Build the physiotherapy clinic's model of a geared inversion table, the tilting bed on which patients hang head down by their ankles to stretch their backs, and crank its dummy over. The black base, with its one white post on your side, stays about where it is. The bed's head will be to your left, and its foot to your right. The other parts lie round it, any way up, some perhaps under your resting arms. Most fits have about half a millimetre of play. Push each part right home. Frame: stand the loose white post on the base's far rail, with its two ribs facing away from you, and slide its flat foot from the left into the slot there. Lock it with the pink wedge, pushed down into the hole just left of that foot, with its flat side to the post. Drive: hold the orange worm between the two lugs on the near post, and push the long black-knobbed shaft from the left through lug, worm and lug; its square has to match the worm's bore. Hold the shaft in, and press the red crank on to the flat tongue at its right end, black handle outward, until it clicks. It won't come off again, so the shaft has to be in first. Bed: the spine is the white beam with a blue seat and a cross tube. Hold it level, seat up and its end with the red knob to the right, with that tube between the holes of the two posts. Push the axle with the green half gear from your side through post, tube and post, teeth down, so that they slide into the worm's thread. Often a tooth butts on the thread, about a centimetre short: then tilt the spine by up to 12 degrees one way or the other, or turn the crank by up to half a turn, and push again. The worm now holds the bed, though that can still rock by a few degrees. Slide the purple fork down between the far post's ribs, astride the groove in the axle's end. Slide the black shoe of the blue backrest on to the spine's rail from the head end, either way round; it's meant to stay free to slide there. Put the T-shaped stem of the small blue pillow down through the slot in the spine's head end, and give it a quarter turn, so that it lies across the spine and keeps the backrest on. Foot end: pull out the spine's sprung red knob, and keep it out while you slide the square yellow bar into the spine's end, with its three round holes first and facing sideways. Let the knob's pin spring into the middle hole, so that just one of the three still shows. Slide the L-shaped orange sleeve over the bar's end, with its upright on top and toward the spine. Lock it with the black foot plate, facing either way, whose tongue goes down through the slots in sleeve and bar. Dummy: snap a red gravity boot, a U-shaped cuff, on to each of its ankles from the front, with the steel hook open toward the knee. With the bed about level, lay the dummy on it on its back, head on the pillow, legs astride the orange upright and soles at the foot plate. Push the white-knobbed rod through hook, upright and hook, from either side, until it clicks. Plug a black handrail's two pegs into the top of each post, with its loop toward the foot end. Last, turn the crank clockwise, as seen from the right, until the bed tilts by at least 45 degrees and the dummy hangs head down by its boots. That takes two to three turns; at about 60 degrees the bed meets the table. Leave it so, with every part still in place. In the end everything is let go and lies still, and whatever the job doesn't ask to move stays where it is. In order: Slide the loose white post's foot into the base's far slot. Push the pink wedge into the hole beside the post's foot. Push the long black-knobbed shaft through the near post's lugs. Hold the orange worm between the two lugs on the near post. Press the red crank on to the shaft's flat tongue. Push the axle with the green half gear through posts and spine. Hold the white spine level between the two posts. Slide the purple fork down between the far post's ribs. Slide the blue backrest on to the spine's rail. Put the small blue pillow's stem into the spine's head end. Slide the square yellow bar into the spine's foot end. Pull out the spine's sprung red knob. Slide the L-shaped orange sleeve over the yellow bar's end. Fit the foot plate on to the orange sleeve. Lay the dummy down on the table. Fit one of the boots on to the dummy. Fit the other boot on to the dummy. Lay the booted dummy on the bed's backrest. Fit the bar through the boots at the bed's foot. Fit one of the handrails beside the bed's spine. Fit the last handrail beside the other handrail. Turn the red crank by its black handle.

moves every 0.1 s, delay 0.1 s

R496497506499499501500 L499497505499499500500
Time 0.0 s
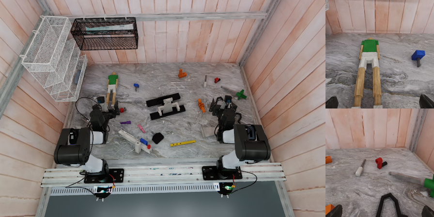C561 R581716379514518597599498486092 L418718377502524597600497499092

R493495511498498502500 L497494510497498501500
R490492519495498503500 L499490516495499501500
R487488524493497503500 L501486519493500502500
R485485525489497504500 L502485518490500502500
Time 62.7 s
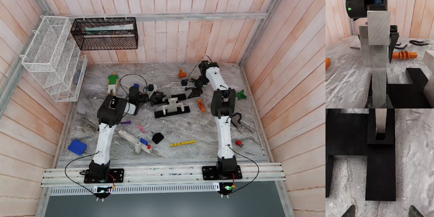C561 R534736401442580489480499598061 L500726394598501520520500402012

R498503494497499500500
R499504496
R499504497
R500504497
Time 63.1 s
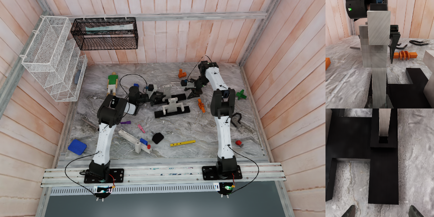C561 R533736400441580487479501598061 L500726394598501520520500402012

R500504497
R500504497
R500504497
R500504498
R500504497
R500504498
R500504498
R500504498
R500504498
R496505498499501500500
R493507499500502499500
R488512498
R485511500
R486506504504502500500
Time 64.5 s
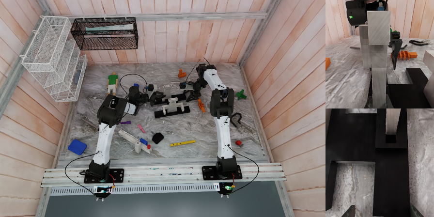C561 R531741398441579484479504598061 L500726394598501520520500402012

R488504505505502499500
R491506503503501499500
R494508501501499499500
R497507500
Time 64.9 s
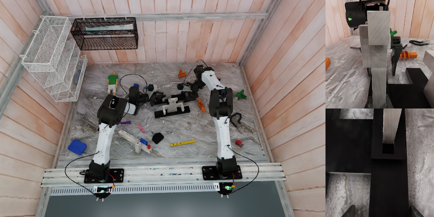C561 R528742398440579486479501598061 L500726394598501520520500402012

R499507500
R501507500
R502507501
R502507501
R502507501
R502507501
R502507501
R502506501
R502506500
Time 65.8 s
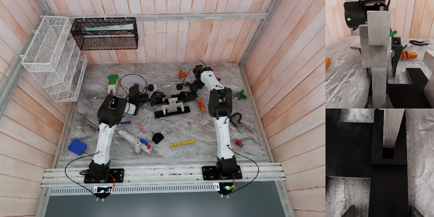C561 R527742398440578486478501598061 L500726394598501520520500402012

R502506500
R502506500
R502506500
R503505502500502497500
R505505505501503495500
R505505505501503495500
R505505505502503495500
R505505505502502495500
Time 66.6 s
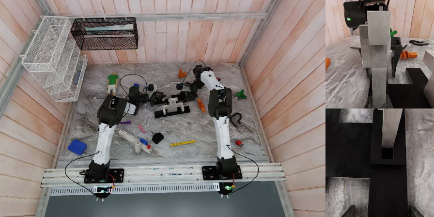C561 R527742398440578486479501598061 L500726394598501520520500402012

R505505505502502495500
R503506502501501497500
R502507499500499498500
R502507499
R502506500
R502506500
R502506500
R502507500
R502506500
R502506500
R502506500
R502507499
R502507499
R502506500
R502506499
R502506499
R504506502501501497500
R506505504502502495500
R505505504502502495500
R505505504502502495500
R503506501501501497460
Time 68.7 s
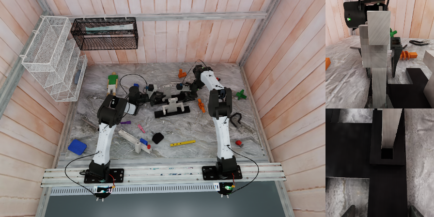C561 R527742398440578486479501598061 L500726394598501520520500402012

R501506499499500499460
R502506496498500498460
R503506495497500498461
R503506495497500498460
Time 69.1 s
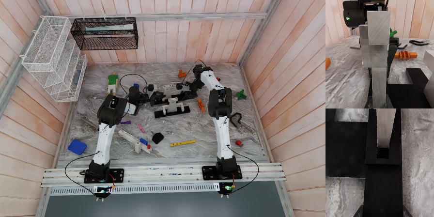C561 R526743399440579488479499598041 L500726394598501520520500402012

R503506495497500498461
R503506495497500498490
R503506495497500498490
R503506495497500498490
R502506495497500498490
R502506495497500498490
R502506495497500498490
R502505495497500498490
R502506495497500498490
R503505495498500498490
R500505494497499499490 L502499500
R498504493497499500490 L505499501
R495503492497499501490 L507499501501501500490
R493502492497499501490 L509498500
R493502492497499501490 L511498501
R493502492497499501490 L513498501
R493502492497499501490 L514498501
R493502492497499501490 L516498502
R494502492497499501490 L516498502
R493502492497498501490 L516497502
R493502492497499501490 L513499503
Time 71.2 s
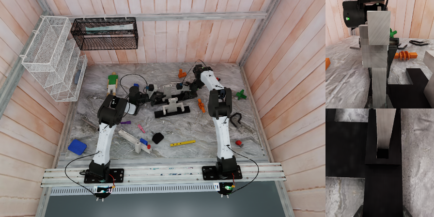C561 R526743399440579487479499598041 L500726395598501520520499402012

R493502492497499501490 L510500505500499500490
R493502492497499501490 L510499505
R493502492497498501490 L510500505
R498504494497499500490 L509500504
R504505496498500498490 L509499505
R504505496 L509499504
R503505496 L509500504
R503505496 L509500504
R503505496 L509500504
R503505496 L508500504
R503505496 L508500504
R503505496 L508499504
R503505496 L508500504
R502504496 L508500504
R502504496 L508500504
R502504496 L508500504
R502504496 L508500504
R502504496 L508499504
R499504495497500500490 L503496503503499496490
R497503493 L499492501505498492490
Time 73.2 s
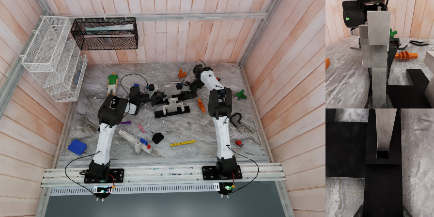C561 R526743399440579487479499598041 L501726395598501520520499402012

R495503493497499501490 L501492500505499492490
R494502492497499501490 L503492500505499494490
R494502493497499501490 L508490502503499502490
R494503493497499501490 L512489503502499509490
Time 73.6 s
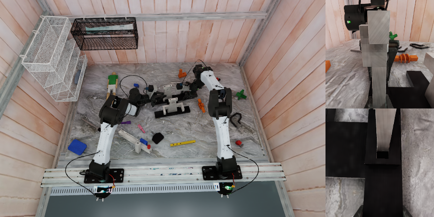C561 R526743399440579487479499598040 L501726394598497521521500402012

R494503493497499501490 L512489503502499509490
R494503493497499501490 L511490503502499507490
R494502493497499501490 L507491503504499497490
R494503493497499501490 L503493502505499490490
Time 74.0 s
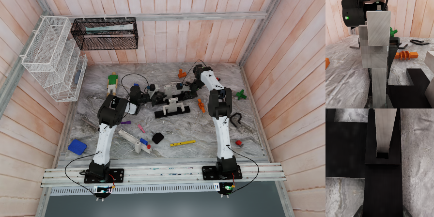C561 R527743399440579487479499598040 L501726395598503520520500402012

R494503493497499501490 L505492502505499490490
R494503493497499501490 L507491502505499492490
R494502493497499501490 L510490503503499501490
R494502493497499501490 L513489504502499509490
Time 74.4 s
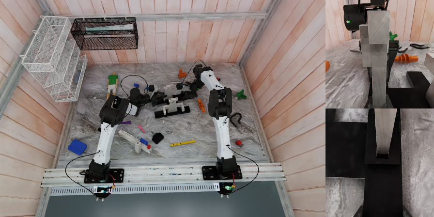C561 R527743399440579487479499598040 L501726395598497521521500402012

R494502493497499501490 L513489504502499509490
R494502493497499501490 L511490504502499507490
R494502493497499501490 L507490503503499501490
R493503492497499501490 L504491503504499496490
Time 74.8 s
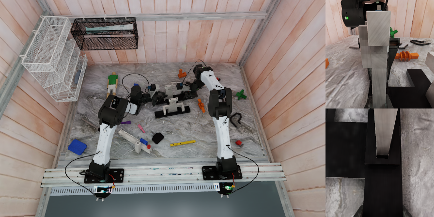C561 R527743399440579487479499598040 L502726395598503520520500402012

R498504494497500500490 L505496502502500497490
R503505496498500499490 L505500500500501498490
R503505496 L505499501
R502505496 L505499501
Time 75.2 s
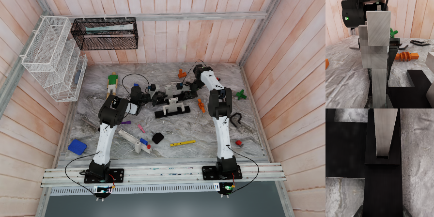C561 R527743399440579487479499598040 L502726395598502521521500402012

R502505496 L505499501
R502505496 L505499501
R502505496 L505499501
R502505496 L505499501
R502505496 L505499501
R502505496 L504499501
R502505496 L505499501
R502505496 L505499501
R502505496 L504499501
R502505496 L504499501
R502505496 L505499501
R499504495 L501495501503499494490
R495503493497499500490 L497491501506498488490
R493503492497499501490 L499491500506499489490
R491502492497499502490 L501491499506499492490
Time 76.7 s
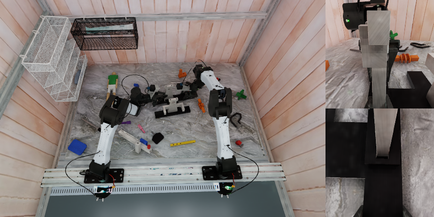C561 R527743399440579487479499598040 L502726395598497521521500402012

R491502492497499502490 L507489502503499504490
R491502492497499502490 L513486504501499515490
R492502492497499502490 L512487504501499514490
R491502492497499502490 L510488503502499511490
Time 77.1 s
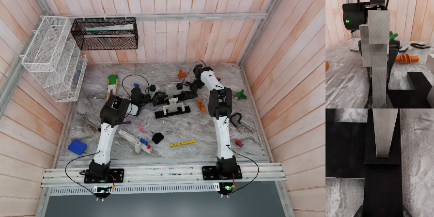C561 R527743399440579487479499598040 L503726395598501521521499402012

R491502492497499502490 L503490502505499496490
R491502492497499502490 L497492501507499485490
R491502492497499502490 L498491501507499484490
R491502492497499502490 L498490501506499488490
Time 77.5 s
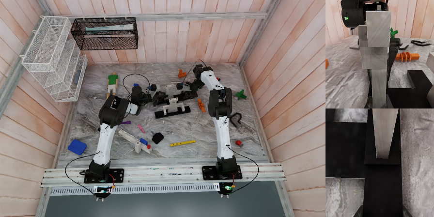C561 R527743399440579487479499598040 L503726395598500521521500402012

R491502492497499502490 L504488502503499503490
R491502492497499502490 L510486503501499514490
R491502492497499502490 L509487504501499514490
R491502492497499502490 L508488503502499510490
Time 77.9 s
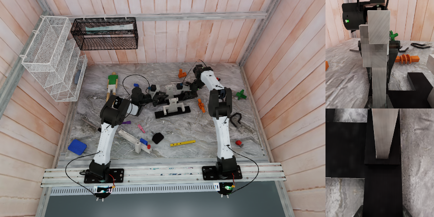C561 R527743399440579487479499598040 L504726395598501521521500402012

R491502492497499502490 L501490502505499496490
R491502492497499502490 L495492501506499485490
R491502492497499502490 L496491501507500485490
R491502492497499502490 L496490501506500488490
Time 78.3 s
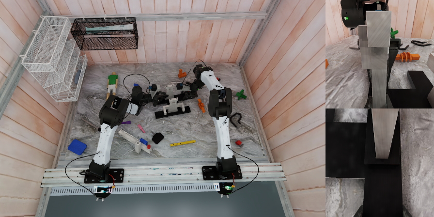C561 R527743399439579487479499598040 L504726395598500522522500402012

R491502492497499501490 L500490501504500498490
R491502492497499502490 L503489502503500505490
R497503494497500500490 L503495501501501506490
R503505497498501498490 L502501500498502507490
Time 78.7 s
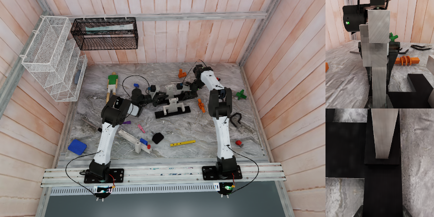C561 R527743399439579487479499598040 L504726395598497522522500402012

R502505497 L501501500499502504490
R502505496 L501501500499501504490
R502505496 L501500500499501503490
R502505496 L501500500499501503490
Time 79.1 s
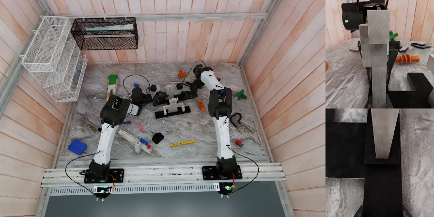C561 R527743399439579487479499598040 L504726395598499521521500402012

R502505496 L501500500499501503490
R502505496 L501500500499501503490
R502505496 L501500500499501503490
R501505496 L501500500499501503490
R501505496 L501500500499501503490
R502505496 L501500500499501503490
R502505496 L501500500499501503490
R502505496 L501500500499501503490
R501505496 L501500500499501503490
R501502498499500499490 L500495501502500500490
R500500500500500500490 L500489501505499498490
L500490501505500498490
L500490501505500498490
L500490500505500498514
L500489501505500498512
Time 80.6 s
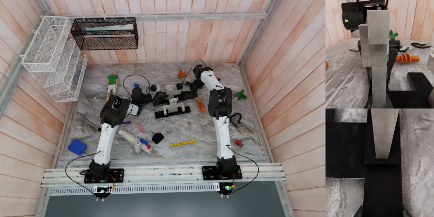C561 R527743399439579487479499598040 L504726395598499521521500402012

L500490501505500498511
L492491505504499499500
L491492505505500499500
L491492505504500499500
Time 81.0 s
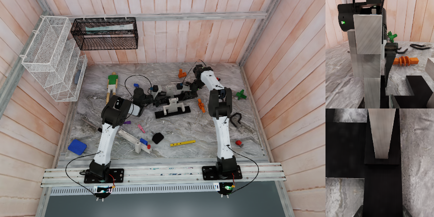C561 R527743399439579487479499598040 L507726394598498521521500402023

L483489504505499499500
L476487503505499499500
L466484500505500499500
L458480498504501499500
L456478496505502499500
L457476496506503499500
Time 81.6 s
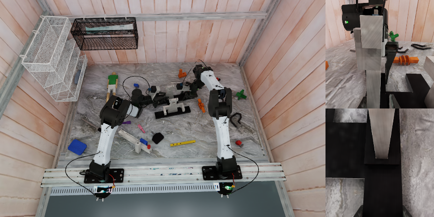C561 R527743399439578487478500598040 L502726392597498524524499403024

L469482499504503500500
L478488502501502501500
L482488508
L481489511502498501500
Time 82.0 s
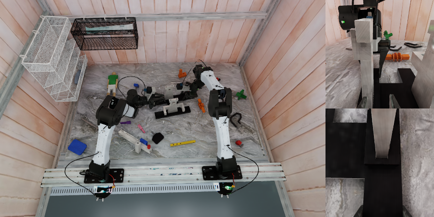C561 R527743399439578487478500598040 L498725389598499519519497402024

L480487512503497500500
L480485513504496500500
L481484513505496499500
L481484513505496499500
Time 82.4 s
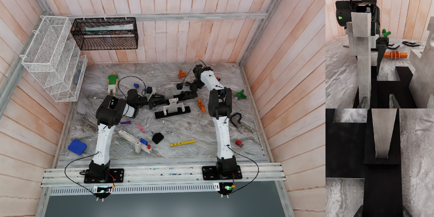C561 R527743399439578487478500598040 L498726388599501517517495402024

L480484514505496499500
L480483514506496499500
L480484514505496499500
L481483514506496499500
L481483514506495499500
L481483514506495499500
L480484514505495499500
L479484515506495499500
L500500500500500500500
hold
L497499502
L489499508501497500500
L482499514501495500500
L482499514501495500500
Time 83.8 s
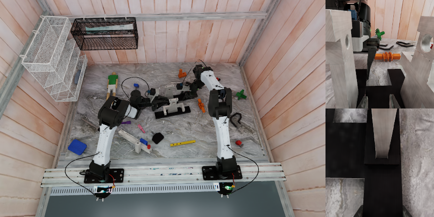C561 R527743399439578487478500598040 L503726385599501513513494401024

L484499512501496500500
L485499511501496500500
L486499511501496500500
L481492511501496500500
L477486511501496500500
L473479510501496500500
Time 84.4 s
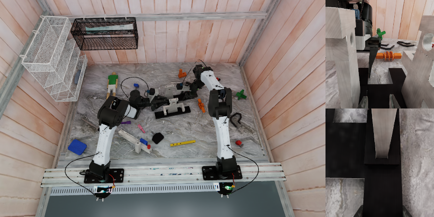C561 R527743399439578487478500598040 L502727385599501513513493401024

L471471509503496500500
L468465507504497499500
L465466506504498499500
L464471505503498500500
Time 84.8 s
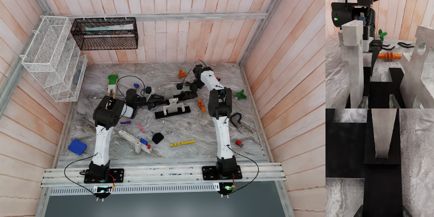C561 R527743399439578487478500598040 L496722385599501515515492401024

L464475504503498500500
L475480504503499500500
L485484505504499500500
L490488505503499500500
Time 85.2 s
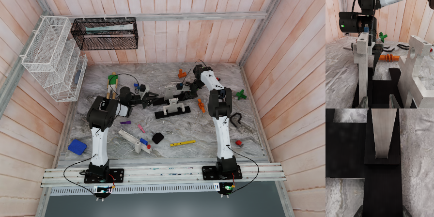C561 R527743399439578487478500598040 L490718385599501516516492402024

L489488506504498500500
L488487507504498499500
L488487507505498499500
L489487507505498499500
L489487507505498499500
L488487507505498499500
L488487508505498499500
L488487507505498499500
L489487507505498499500
L489487508505498499500
L488487508505497499500
L488487508505497499500
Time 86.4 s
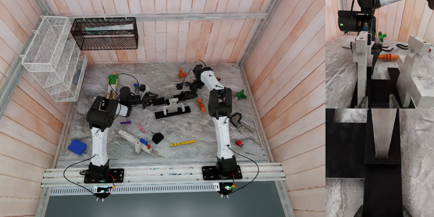C561 R527743399439578487478500598040 L490718385599502515515490402024

L491490506504498500500
L497497502501499500500
L500500500500500500500
hold
L495499503
L491499506
L490499507
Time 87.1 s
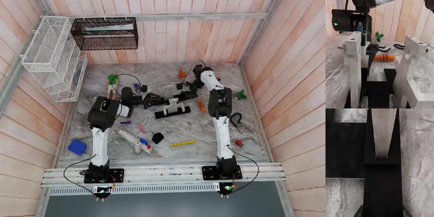C561 R527743399439578487478500598040 L492718383599502512513490401024

L490499507
L490499507
L491499506
L493499505
L494499504
L496499503
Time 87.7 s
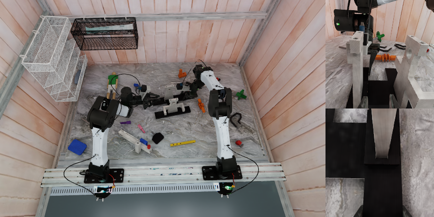C561 R527743399439578487478500598040 L491718384599502513513489401024

L496499503
L496499503
L496499503
L496499503
L496499503
L497499502
L498499501
hold
